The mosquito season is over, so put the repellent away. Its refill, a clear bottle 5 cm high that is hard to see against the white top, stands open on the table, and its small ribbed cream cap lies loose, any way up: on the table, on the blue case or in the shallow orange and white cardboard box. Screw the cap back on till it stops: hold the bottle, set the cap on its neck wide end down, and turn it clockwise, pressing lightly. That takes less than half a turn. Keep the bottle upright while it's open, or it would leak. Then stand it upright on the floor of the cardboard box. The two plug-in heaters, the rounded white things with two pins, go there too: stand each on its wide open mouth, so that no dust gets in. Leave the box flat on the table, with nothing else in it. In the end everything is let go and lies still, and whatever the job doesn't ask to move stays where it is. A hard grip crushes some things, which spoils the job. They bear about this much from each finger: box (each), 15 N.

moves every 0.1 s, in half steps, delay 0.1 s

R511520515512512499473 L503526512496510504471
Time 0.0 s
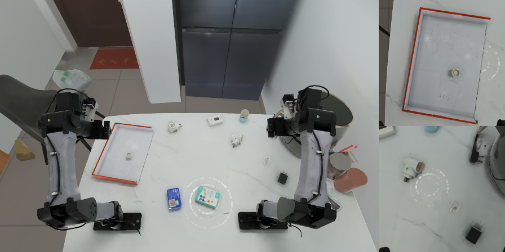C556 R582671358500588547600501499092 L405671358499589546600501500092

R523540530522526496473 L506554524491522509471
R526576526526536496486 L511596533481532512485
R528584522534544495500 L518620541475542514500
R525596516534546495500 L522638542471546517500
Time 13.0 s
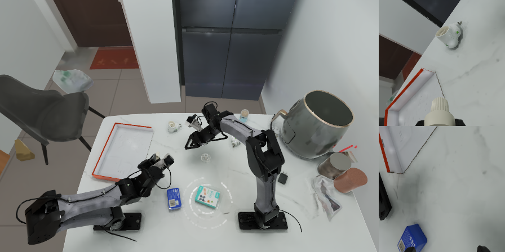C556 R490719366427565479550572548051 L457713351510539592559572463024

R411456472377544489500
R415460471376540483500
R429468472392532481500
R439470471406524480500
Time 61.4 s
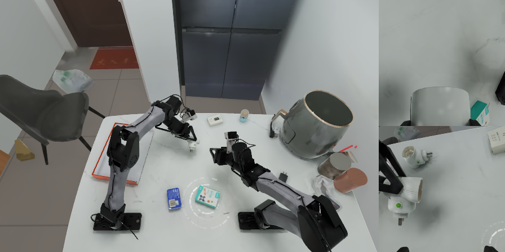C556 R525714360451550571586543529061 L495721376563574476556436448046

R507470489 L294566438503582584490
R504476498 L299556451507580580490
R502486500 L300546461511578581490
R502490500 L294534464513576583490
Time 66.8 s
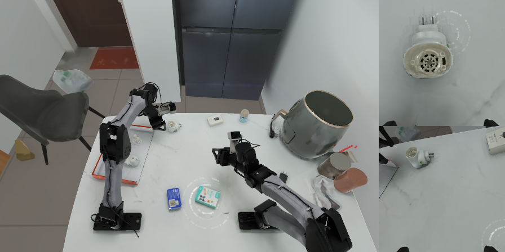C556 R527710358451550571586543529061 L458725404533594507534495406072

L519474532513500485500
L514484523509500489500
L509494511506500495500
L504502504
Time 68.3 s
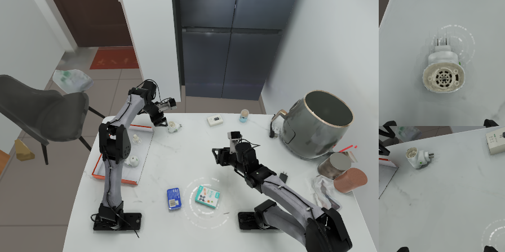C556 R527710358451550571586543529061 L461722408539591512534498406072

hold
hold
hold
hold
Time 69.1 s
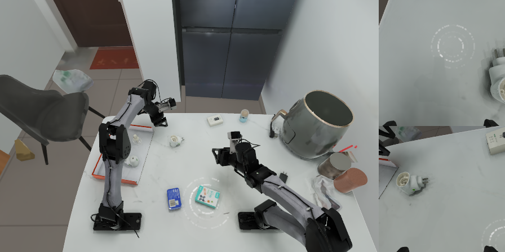C556 R527710358451550571586543529061 L461722408539591512534498406072

hold
R463496509515464493525 L504482500496486474510
R427490516531428487526 L512466499491470449510
R401508533535400483514 L501454484483456425505
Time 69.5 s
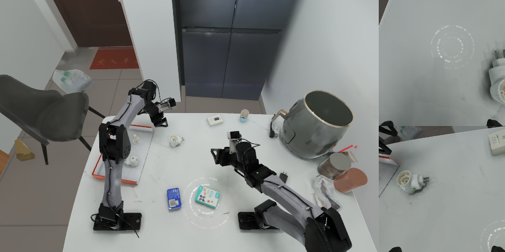C556 R526711359448550569585541535080 L461723408542590511537495407079

R387514544534386481500 L484424479482446409500
R386514548531382483500 L476394480487440403500
R392510546529380485500 L474380482489440401500
R396514545527380486500 L476388474489444403500
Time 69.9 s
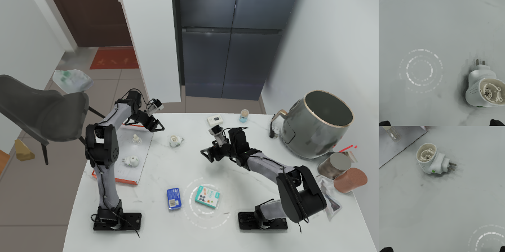C556 R512720368428556541562527573087 L454723401566574515558463427081

R405532538523382482500 L473400468488448407500
R416540527518390480500 L471410462486452413500
R427544514512396479500 L467410467489454417500
R442538501502416482500 L469408473495456424500
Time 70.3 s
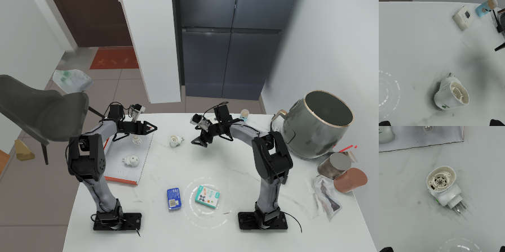C556 R498721385421560511518506598087 L447719393582548532558430457081

R449536488495432484500 L470408477500460432500
R460530479489454491500 L472406480505464439500
R465526485488468497500 L472404480507466443500
R476524476484480499500 L476412478510472451500
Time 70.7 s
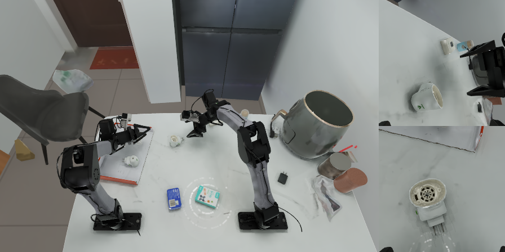C556 R489723394425566495489495599087 L441716387582528551541411482081

R483522469482488500500 L480420476510476459500
R489522461480490500500 L484438475511482471500
R487520463480492500500 L488456475510486481500
R487520467480494502500 L491462485513490491500
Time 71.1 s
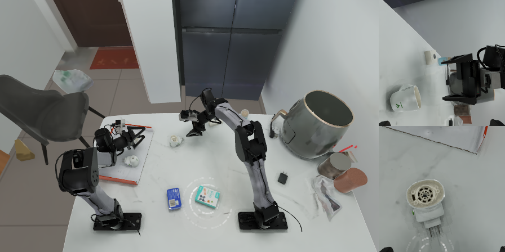C556 R488723395426566493485494599087 L439713384579516559525403492081

R487518469480494502500 L491462493516492499500
R488516473482494502500 L494460497518494502500
R492512481488496501500 L494464497518496502500
R497504490492498501500 L493466495518496502500
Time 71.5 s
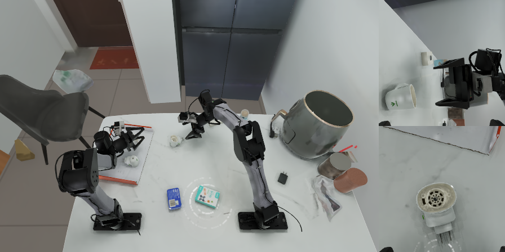C556 R487726391426566487482500598087 L438712382578513561520402495081

R500498496 L495470494518496502500
L496472496516498503500
L498480498512498503500
L498488500506498501500
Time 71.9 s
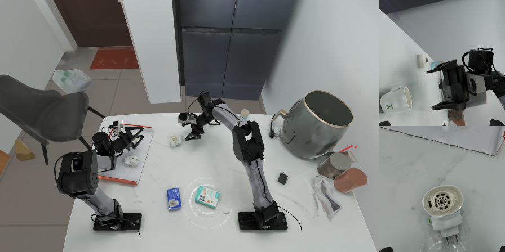C556 R487726390426565484482503598087 L438709382577510563521403489081

hold
hold
L500506500
L500506500
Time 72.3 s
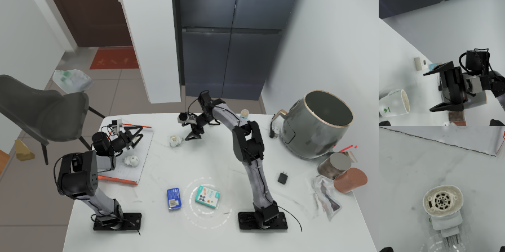C556 R487726390426565484482503598087 L438707382577509563522403487081

L500504500
L500504500
L500504500
L500504500
L500504500
hold
L500504500
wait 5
R478512506504504502500
R455524510506506501500
R436540502504506502500
R427558490
R436564484496504496500
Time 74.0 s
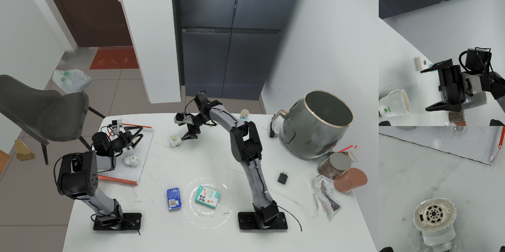C556 R480727391424564486481499598087 L438707382577509563522403487081

R451560488495504494500
R467550493495506494500
R475540494498506496500
R488524497498506496500
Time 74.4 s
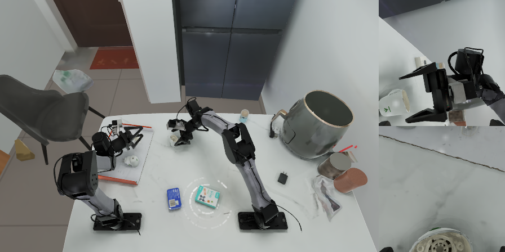C556 R472735388425564484480501598087 L438707382577509563522403487081

R496516498
R502516498498504496500
R504516498498504496500
R504516498498504496500
R504516498498504496500
R504516498498504496500
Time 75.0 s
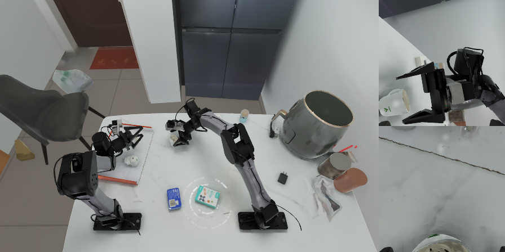C556 R471736388425564484480501598087 L438707382577509563521403487081

R502514498
R502508498
hold
hold
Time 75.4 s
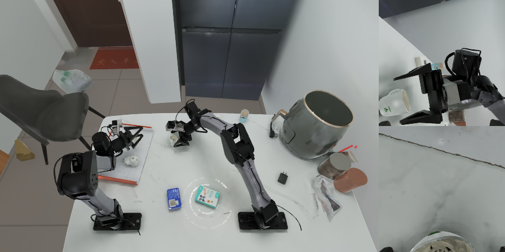C556 R471738387426565485482502598087 L438707382577509563521403487081

hold
R498496500
R498496498
R498496498
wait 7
R500498502500500500460
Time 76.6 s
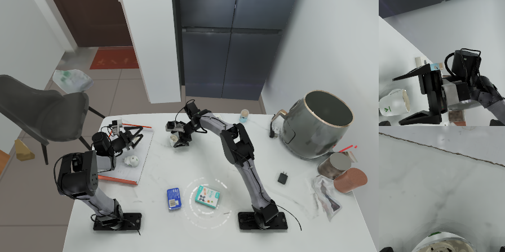C556 R471738387426565485482503598087 L437708382577509563521403488081

R500498502500500500460
R500498502500500500460
R500498500500500500460
R500498500500500500460
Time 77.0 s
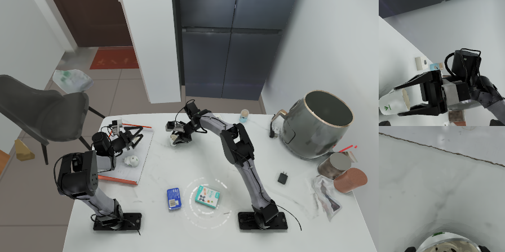C556 R471738387426565485482503598050 L437708382577509563521403488081

R500498500500500500460
R493462511490512503490
R486426521480524506490
R460408550468546521490
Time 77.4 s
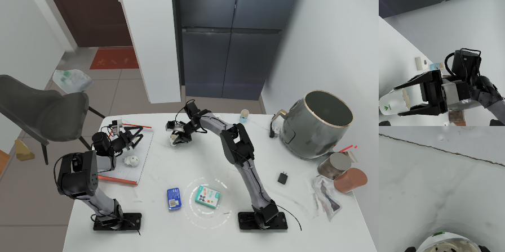C556 R471737387426565485484505599050 L437708382577509563521403488081

R436402576459562538490
R430412574442570547490
R428416569431570556490
R436424548415560560490
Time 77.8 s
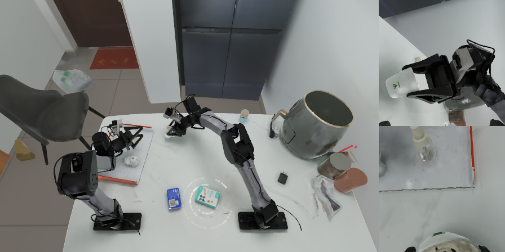C556 R464729397416555498514525596050 L437708382577509563521403488081

R441424535409552562490
R448418523405542565490
R455422514401532567490
R466428499397520565490
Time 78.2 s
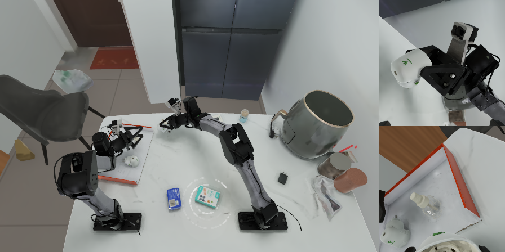C556 R457720403406532506528568568050 L437708382577509563521403488081

R475430488395510563490
R486442479400502555490
R492450473406496546490
R496468474435494534490
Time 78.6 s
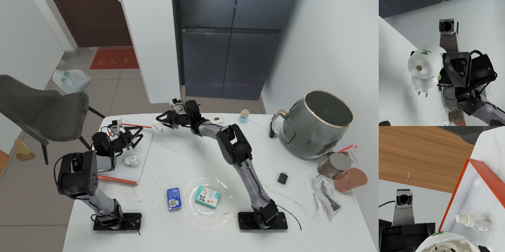C556 R453713402401510506511597520050 L437708382577509563521403488081

R498486478458494522490
R499496486481496514490
R501500492493496509490
R501502494501498506490
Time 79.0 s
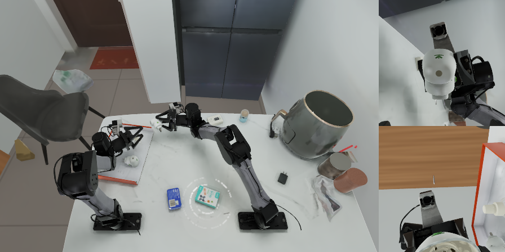C556 R453710400400501504501600496050 L437708382577509563521403488081

R499504494503498506490
R500506496505500506490
R500506496505500506490
R500508496
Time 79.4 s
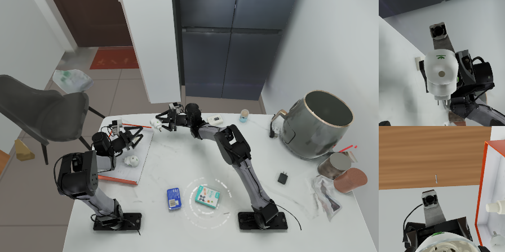C556 R453710399400500503499600494050 L437708382577509563521403488081

R500504498
hold
R500494500
hold
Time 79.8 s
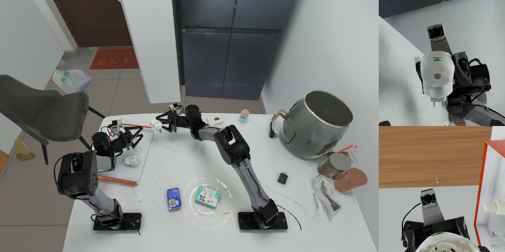C556 R453711399400498503498600495050 L437708382577509563521403488081

hold
hold
hold
L514510519497498506500
L525520538491496511500
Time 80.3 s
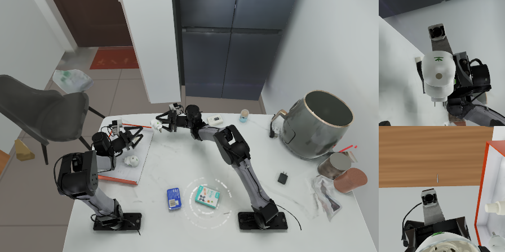C556 R453711399400498503498600496050 L437708382577509564522403488081

L541518557491496513500
L556506565497500512500
L553498560501500510500
L549494552503500506500
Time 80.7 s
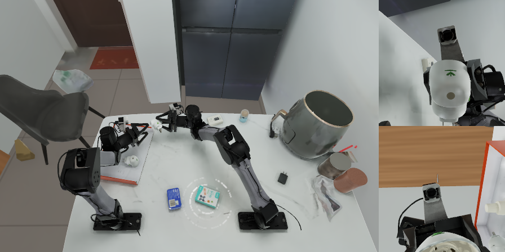C556 R453711399400498503498600496050 L444711388576516563526404492081

L540494543
L537494535504502502500
L524490522
L515486513
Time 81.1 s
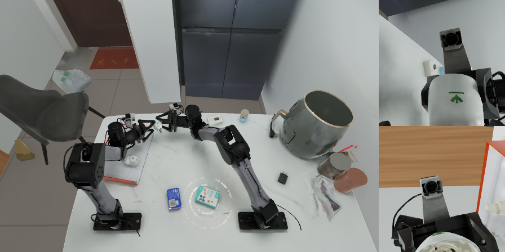C556 R453711399400498503498600496050 L450713393576518562528404493081

L509480509506502499500
L509480509506502499500
L509480509506502499500
L509480509506502499500
L509480509506502499500
L509482507506502499500
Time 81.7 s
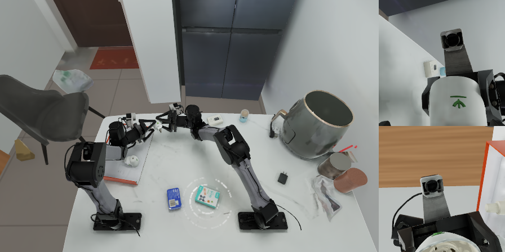C556 R453711399400498503498600495050 L450713394576518562528404493081

L506488503504502500460
L504494502502500500460
L502496500502500500460
R500494500 L498500500500498500460
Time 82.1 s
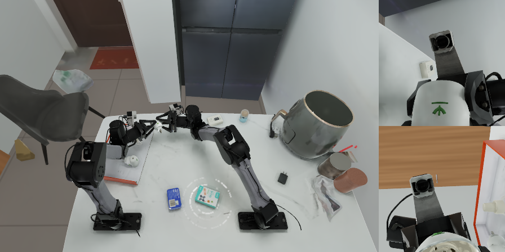C556 R453712399400499503499600494050 L451711395577516561528404490044

R500494500 L498500500500498500460
R500494500 L498500500500498500460
R500494500 L498500500500498500460
R500494500
R500494500
R500494500
R500494500
R500494500
R500494500
R500494500
R500494500
R500494500
R500494500
R500494500
R500494500
R500494500
R500494500
R500494500
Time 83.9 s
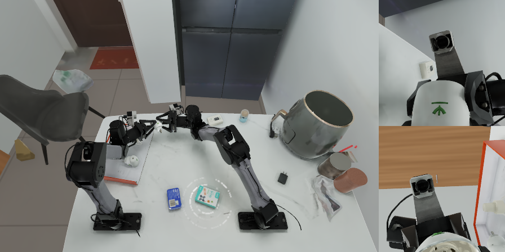C556 R453712399400499503499600494050 L451711395577516562528404490044

R500496500
R500496500
R500496500
R500496500
R500496500
R500496500
R500496500
R500496500
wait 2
R500496500502500500519
R500498500502498500519
R500498500502498500517
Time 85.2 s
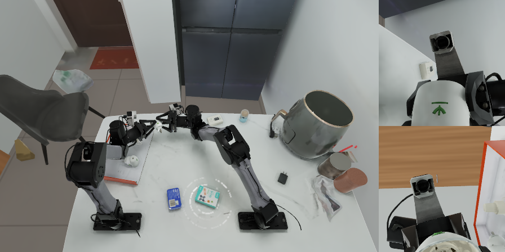C556 R453711399400498503498600496059 L451711395576516563528404491044

R498506500 L506496495
R498506502 L506496495502506500490
R498506502 L506496495
R522504498498498498500 L483514485482502506490
R543500492500496500500 L460532473465498513490
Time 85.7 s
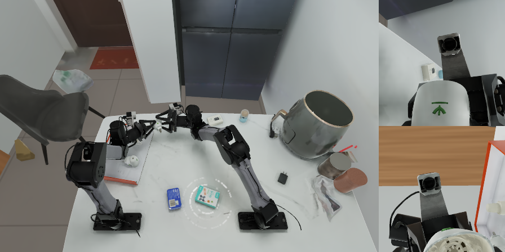C556 R453710398400497502497600497068 L451711395576517563528404492044

R572494492500496498500 L425524466454492520490
R596482498498500498500 L397514467452486524490
R599456507 L385496468450484526490
R585444509502506502500 L384486464448484529490
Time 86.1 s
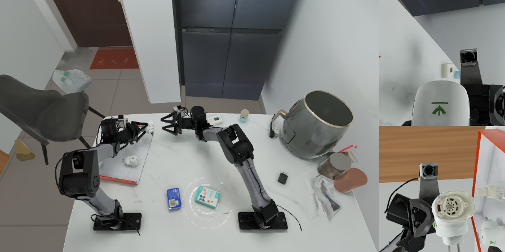C556 R462712397400499499499600494068 L438713392568536564536408514044

R558452499 L374492455439480532490
R542470494498504500500 L360500442429474532490
R528490494 L355520426411464536490
R518502494494502499500 L356538416397456539490
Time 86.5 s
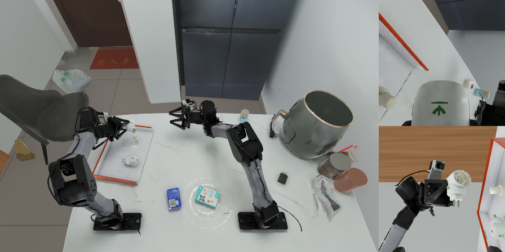C556 R470703398400497501497600498068 L415707390549561562545421542044

R514506497494502497500 L389576421391448542490
R514506499494504497500 L413602425389442544490
R514506501494504497500 L448620434395442541490
R514506501494504497500 L474618452405446540490
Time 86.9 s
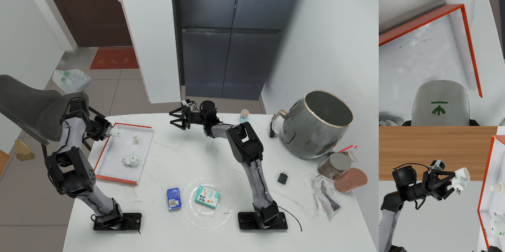C556 R470703398400497500497600498068 L396713384519591536542459581044

R512504503494504499500 L492612475429462532490
R508504503496504498500 L499606488450472522490
R504504502 L497590492471484513490
R500504502 L500578498484494505490
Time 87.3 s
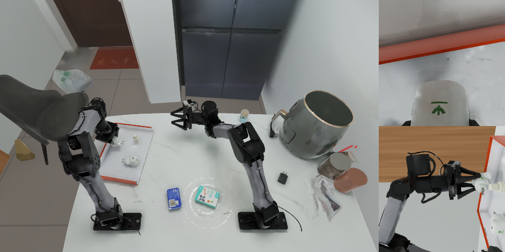C556 R472703398400498501498600497068 L397730382503600506531493595044

L501564492488498503490
L506562481486500499490
L506552479484500499490
L507540483486500499490
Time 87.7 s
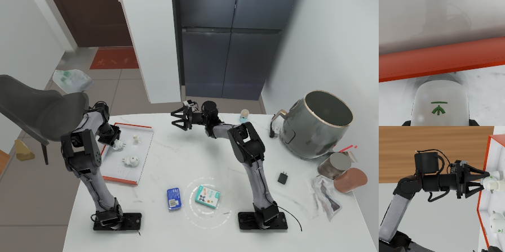C556 R472704397400498501498600496068 L396736381501600504529496595044

L507530487488500499520
L507528487488500501520
L507528485488500499518
L507528485488500499500
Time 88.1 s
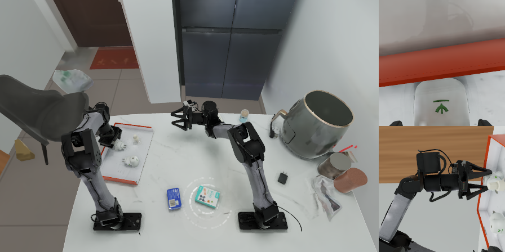C556 R472704397400498501498600496068 L396737381501600504529496596062

L505524486488500499500
L503518488492500501500
L503508490
L501502492
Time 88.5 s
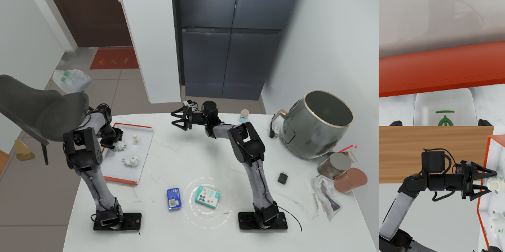C556 R472704397400498502498600496068 L397741380501600500529500596062

L504472480490500499500
L505444465484500497500
L505404467486500497500
L504370480492500499500
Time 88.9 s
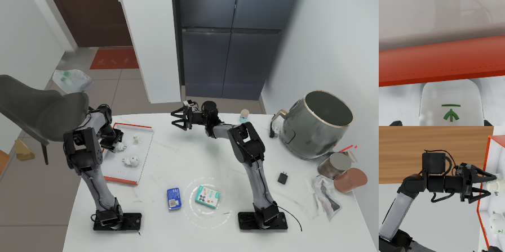C556 R472704398400498502498600496068 L397739378502600494529505595062

L501362492500500500500
L500364496504500500500
L498386500508500501500
L496404504512500501500
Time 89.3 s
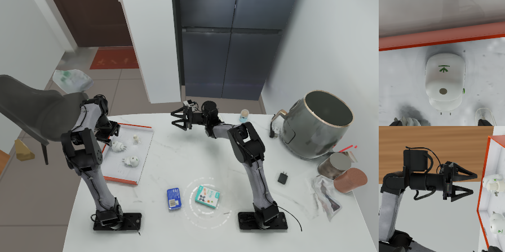C556 R472704398400498502498600496068 L397724380502600494529506595062

L498430498510500501500
L498446496508500501500
L497454494508500501500
L498456498508500501500
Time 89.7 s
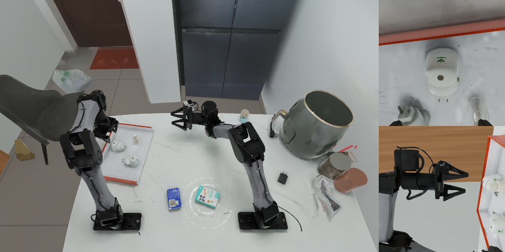C556 R472704398400498502498600496068 L397719380502600494529505595062

L498456500510500501500
L498456500510500501500
L498462500510500501500
L498472498506500501500
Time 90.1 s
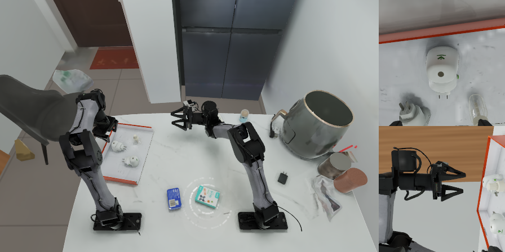C556 R472704398400498502498600496068 L397716380501600496529503596062

L498488498
hold
L498506500
L498506500
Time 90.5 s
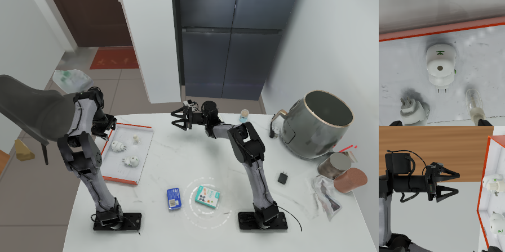C556 R472704398400498502498600496068 L397713380501600499529501596062

L500506500
L500506502
L500506502
L500506500
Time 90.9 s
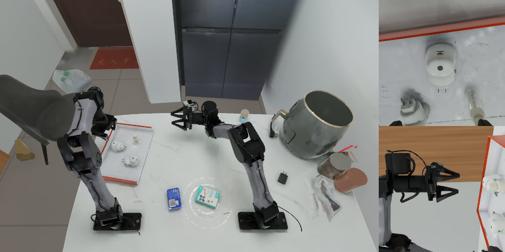C556 R472704398400498502498600496068 L397713380501600499529501596062

L498506500
L498506500
L500506500
L500506502
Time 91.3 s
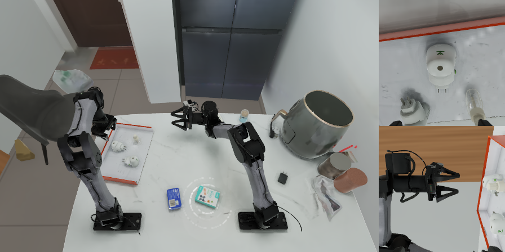C556 R472704398400498502498600496068 L397713380501600499529501596062

L500506502
L500504500
L500504502
L500504500
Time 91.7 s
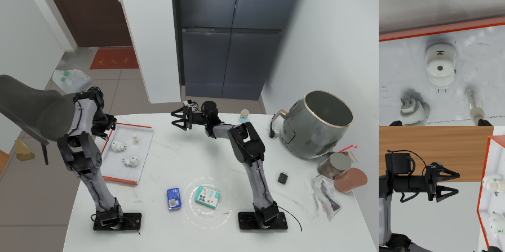C556 R472704398400498502498600496068 L397713380501600499529501596062

L500504500
L498504500
L500504500
L500504500
L500504502
L500504500
L500504500
done
